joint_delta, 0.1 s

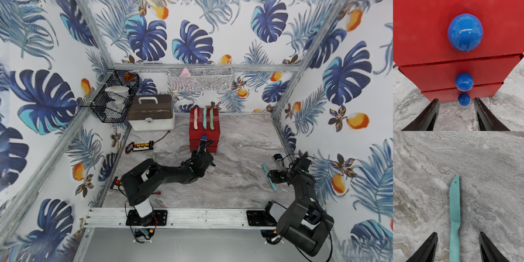R joints -35 60 31 -38 -19 -40, 212 -388 56, 48 5 -87, 15 -99 2, 53. L joints -55 97 45 22 -45 -19, 336 25 121, 93 -10 -35, -13 -99 -5, 49. Camera -127 56 862, 63 0 -77, 0 -100 0

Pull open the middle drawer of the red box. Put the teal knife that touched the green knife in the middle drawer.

R495497492497480491501 L508521519533511509501
